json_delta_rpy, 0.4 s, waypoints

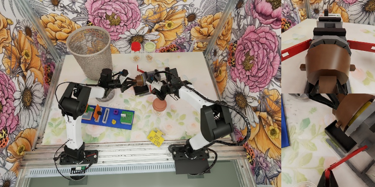R 333 -119 119, 32 58 -75, 88 -48 1, 6. L 422 -1 103, 25 -94 -23, -97 -25 0, 22. Camera -155 -19 937, 51 -2 -86, -4 -100 0

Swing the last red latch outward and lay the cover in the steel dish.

{"right": {"position": {"x": -1.8, "y": 1.6, "z": 1.3}, "rotation": {"roll": 0.7, "pitch": 0.1, "yaw": 0.2}, "grip": 0.24}, "left": {"position": {"x": -2.1, "y": 9.3, "z": 6.9}, "rotation": {"roll": -0.5, "pitch": -0.5, "yaw": 2.0}, "grip": 0.12}}
